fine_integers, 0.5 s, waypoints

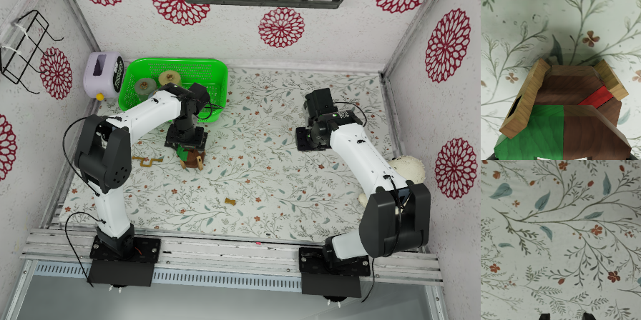R 319 -216 151, 38 7 -92, 16 -99 -1, 22. L 310 152 86, -4 5 -100, -5 -100 -4, 75. Camera -164 -44 912, 48 3 -88, 6 -100 0
31885,-21621,15055,-30322,-2393,-6045,2165,31017,15200,8602,-30955,797,683,7527

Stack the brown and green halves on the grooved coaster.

31871,-21621,15053,-30330,-2397,-6027,2168,31099,14897,6581,-30772,929,1035,6814
